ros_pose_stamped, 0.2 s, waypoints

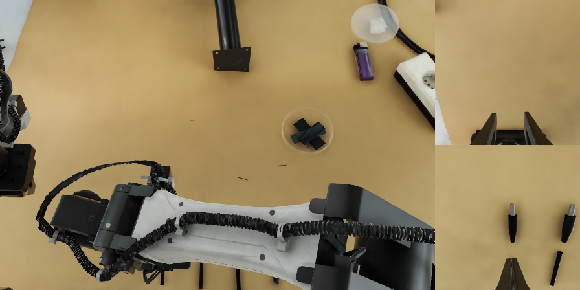R 118 93 26, 9 -2 -100, -1 -100 1, 1. L 198 308 94, -1 0 -100, 0 -100 0, 30. Camera 2 -3 711, 40 2 -92, 1 -100 -1
right_pose: {position: {x: 0.1185, y: 0.0931, z: 0.0262}, orientation: {x: 0.999, y: -0.005, z: 0.045, w: 0.008}}
right_gripper: {position: 0.0015}
left_pose: {position: {x: 0.1977, y: 0.3078, z: 0.0939}, orientation: {x: 1.000, y: 0.000, z: -0.004, w: 0.001}}
left_gripper: {position: 0.0302}

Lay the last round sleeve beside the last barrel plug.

right_pose: {position: {x: 0.1175, y: 0.0950, z: 0.0266}, orientation: {x: 0.999, y: -0.002, z: 0.043, w: 0.005}}
right_gripper: {position: 0.0000}
left_pose: {position: {x: 0.1979, y: 0.3078, z: 0.0937}, orientation: {x: 1.000, y: 0.000, z: -0.004, w: 0.001}}
left_gripper: {position: 0.0311}
